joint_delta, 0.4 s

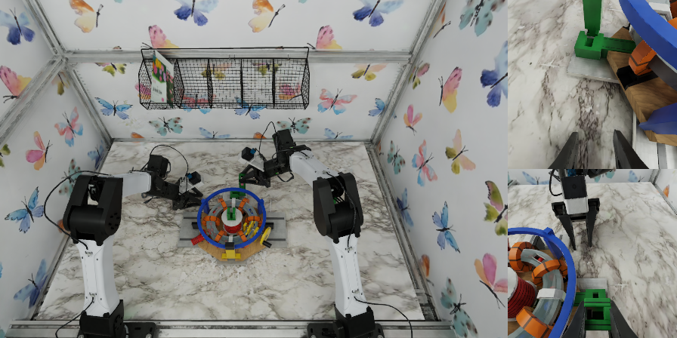R joints 16 134 108 -38 -56 -59, 459 -23 118, 0 87 -49, 100 -1 -1, 22. L joints -6 126 79 -24 50 65, 428 137 32, 13 -77 -62, -98 -17 1, 35. Camera -122 -60 883, 63 0 -78, 0 -100 0

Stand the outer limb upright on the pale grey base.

R504505506504498501478 L500500500500500500501
